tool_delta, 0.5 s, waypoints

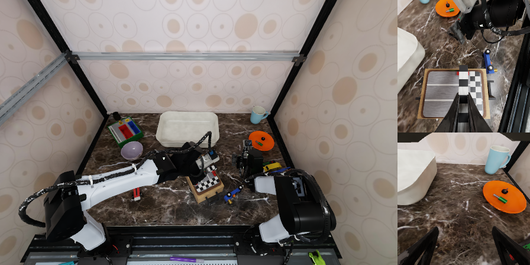R 243 724 450, 3 50 87, 100 -6 0, 92. L 35 633 308, 58 76 30, 44 1 -90, 14. Camera 795, 1 77 64, 100 -1 0

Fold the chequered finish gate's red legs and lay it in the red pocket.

R500500500 L509466484506499493486
